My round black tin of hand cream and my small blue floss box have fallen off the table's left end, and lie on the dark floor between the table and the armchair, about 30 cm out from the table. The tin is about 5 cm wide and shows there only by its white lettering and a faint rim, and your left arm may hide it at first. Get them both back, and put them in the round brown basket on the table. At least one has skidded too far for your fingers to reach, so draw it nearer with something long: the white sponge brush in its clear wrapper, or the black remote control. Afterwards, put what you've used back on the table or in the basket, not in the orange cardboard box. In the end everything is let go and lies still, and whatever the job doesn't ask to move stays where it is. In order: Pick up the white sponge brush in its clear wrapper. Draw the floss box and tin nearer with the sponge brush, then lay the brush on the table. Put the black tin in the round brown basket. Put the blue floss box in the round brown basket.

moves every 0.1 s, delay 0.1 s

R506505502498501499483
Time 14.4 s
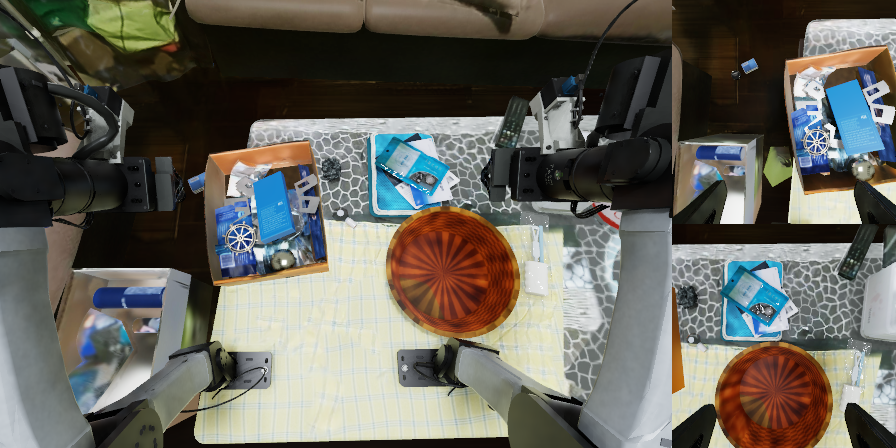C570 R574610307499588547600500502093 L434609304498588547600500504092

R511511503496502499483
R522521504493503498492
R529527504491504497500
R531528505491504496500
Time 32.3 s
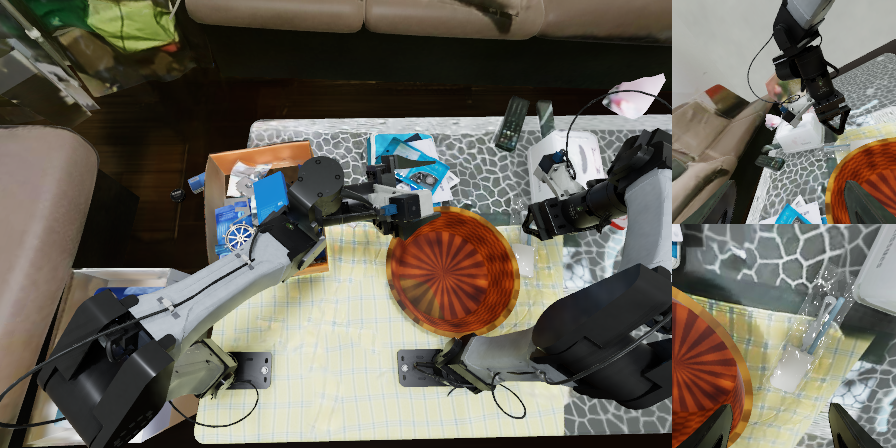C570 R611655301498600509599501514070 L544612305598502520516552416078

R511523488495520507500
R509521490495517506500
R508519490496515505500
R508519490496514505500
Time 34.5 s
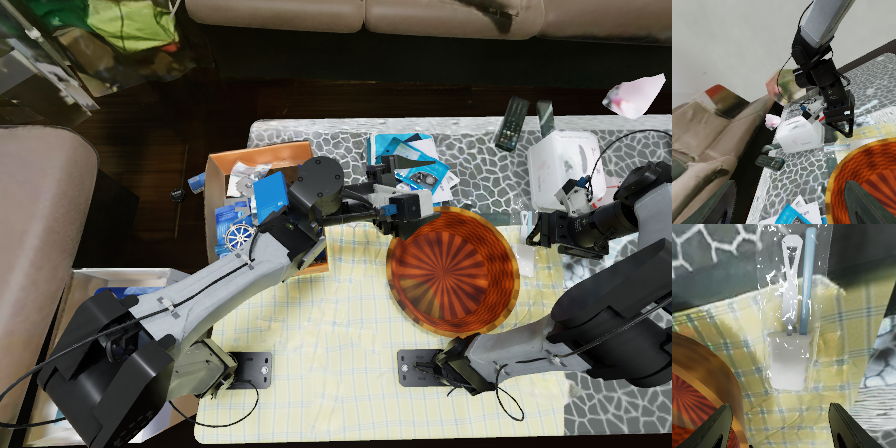C570 R616665295490599501597510478070 L544612305598502520516552416078

R502506496
R501504497
R500502499
hold
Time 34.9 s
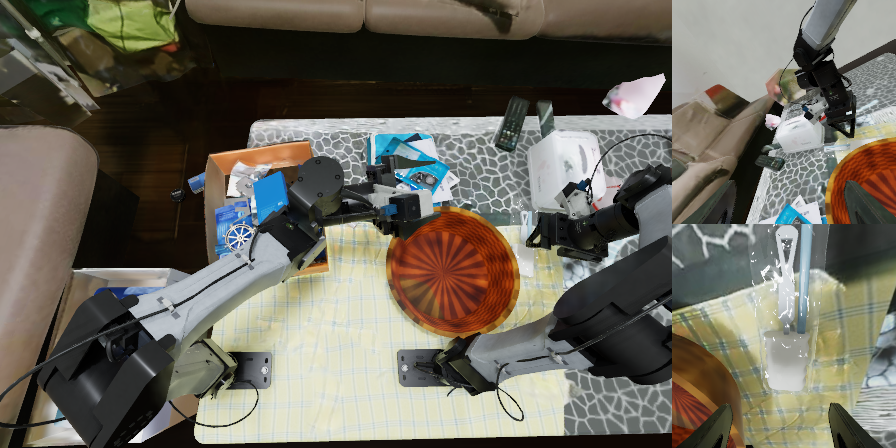C570 R616666294489599500597511477070 L544612305598502520516552416078

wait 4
R500508499
R500515499
R499524498
R498527498
R498525497500501501500
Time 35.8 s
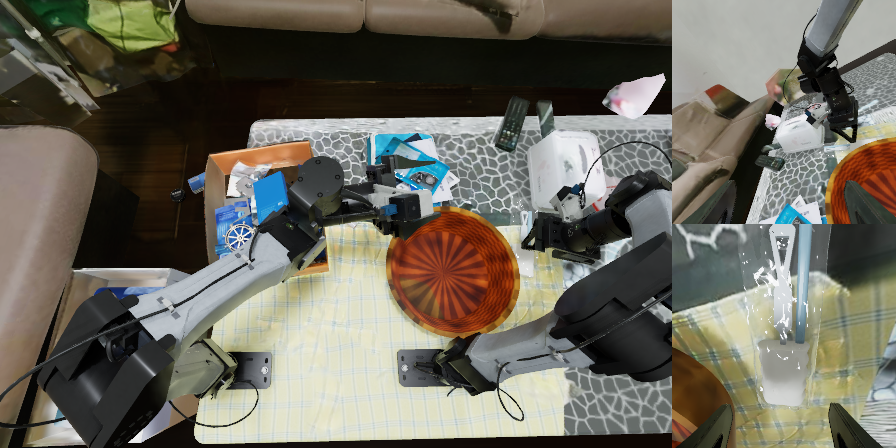C570 R617672294489599501597511477070 L544612305598502520516552416078

R498520497
R498511498
R498509499
R499509500
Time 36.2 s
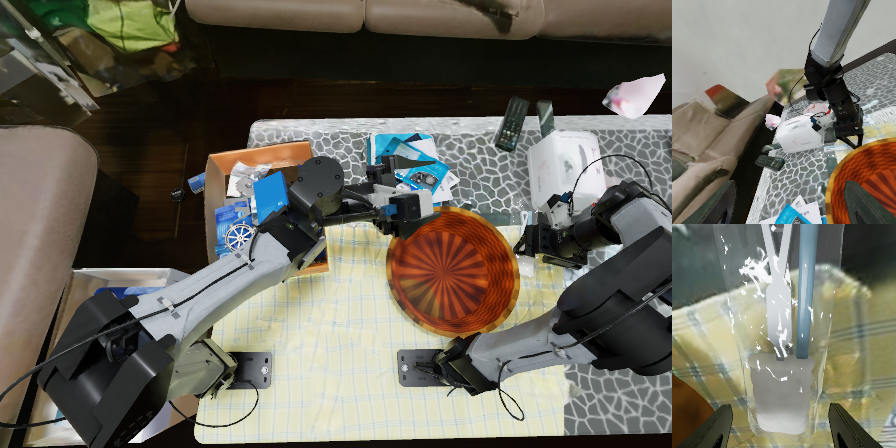C570 R616679293489599501597511476070 L544612305598502520516552416078

R499510500
R499509499
R499508499
R499508500
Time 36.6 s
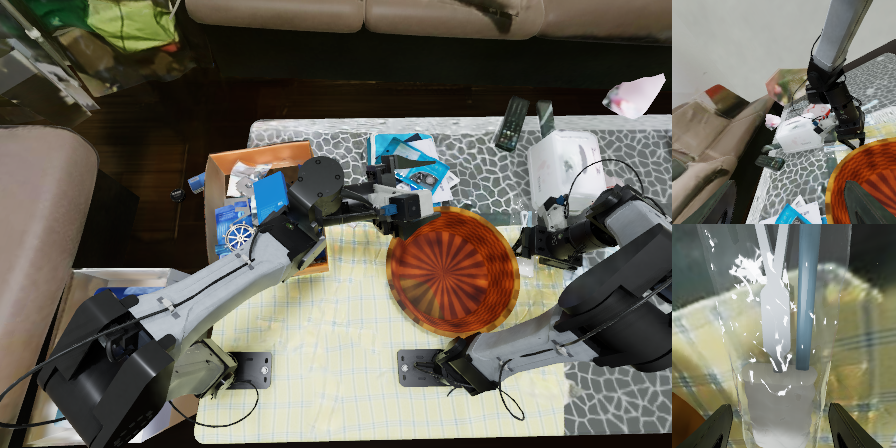C570 R616682293489599501596511476070 L544612305598502520516552416078

R499509500
R499506500
R499503499
R499503499
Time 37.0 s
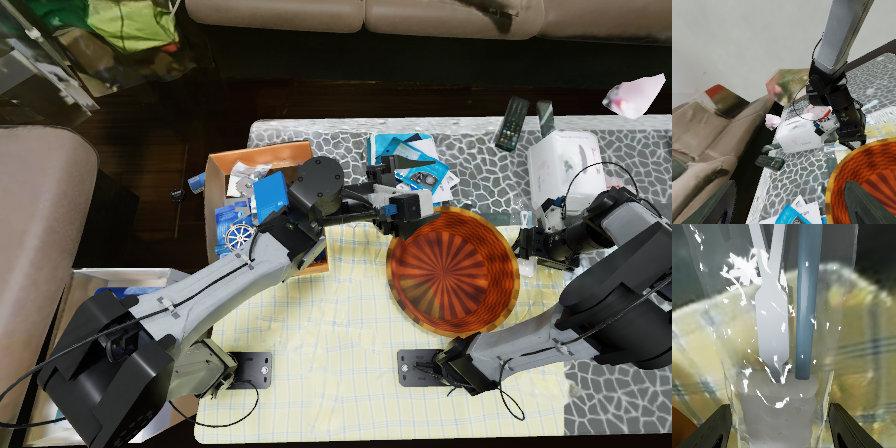C570 R616684293489599501596511476070 L544612305598502520516552416078

R499503499
R499503499
R499503499
R499503499
R499503499
R499503499
R499503499499500500460
R499503499499500500460
R499502499499500501460
R499501499499500501461
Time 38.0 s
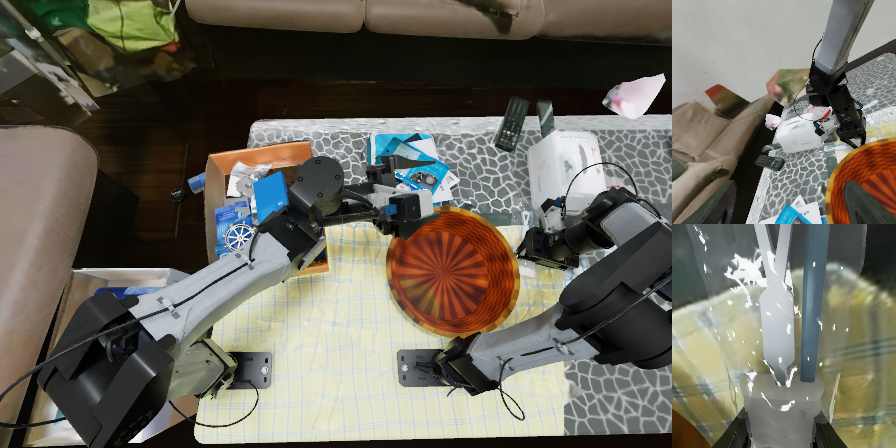C570 R616684293489599501596511476040 L544612305598502520516552416078

R499501499499500500462
R499501499499500500462
R499493499501500499490
R499485499503500497490
R500468500507500494490
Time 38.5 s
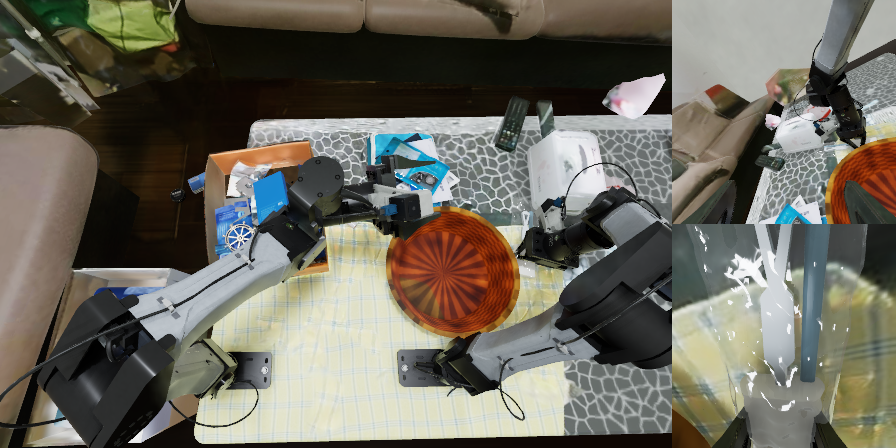C570 R616684293489599501596511476040 L544612305598502520516552416078

R501452501511500490490
R503435507515497486490
R500429507515494486490
R496437510512486488490
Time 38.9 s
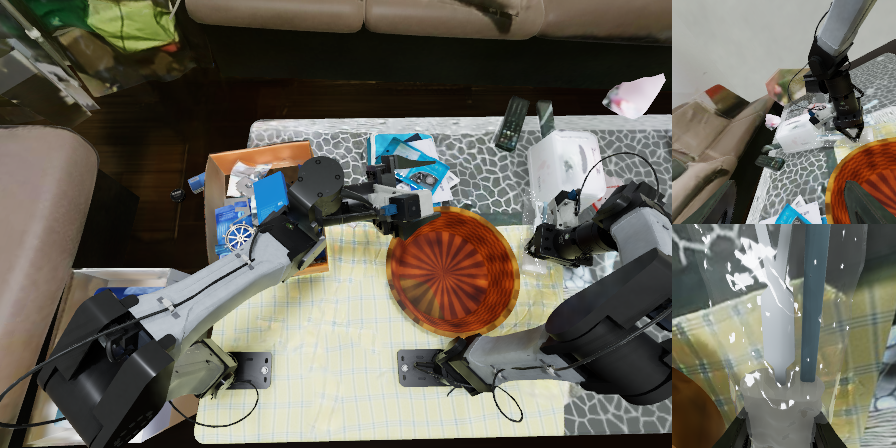C570 R616671294499599512597504476040 L544612305598502520516552416078

R496444515511480488490
R495451521509475489490
R491455523508471489490
R490457523507470489490
